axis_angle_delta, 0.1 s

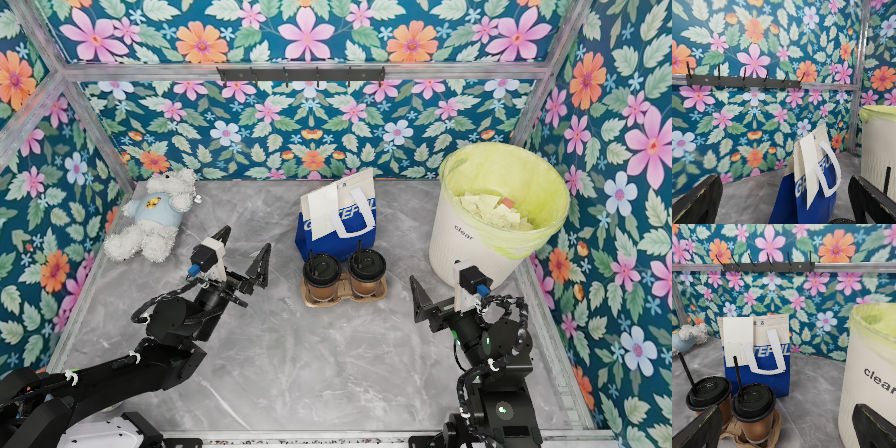R 249 -248 287, 94 33 1, 33 -94 2, 90. L 321 108 298, 85 -43 31, -46 -89 1, 90. Camera -113 -57 895, 62 -1 -78, -1 -100 0

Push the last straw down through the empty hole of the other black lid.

done
